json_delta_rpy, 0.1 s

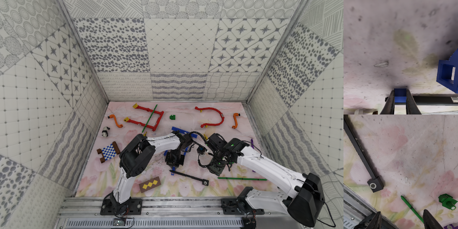R 161 -169 114, 8 7 -99, 81 -59 3, 57. L 194 38 17, -25 4 -97, -23 -97 2, 16. Camera -118 57 881, 64 -1 -77, 0 -100 0

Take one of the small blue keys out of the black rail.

{"right": {"position": {"x": -3.6, "y": 3.7, "z": -3.7}, "rotation": {"roll": -0.3, "pitch": 0.1, "yaw": 1.5}, "grip": 0.61}, "left": {"grip": 0.00}}
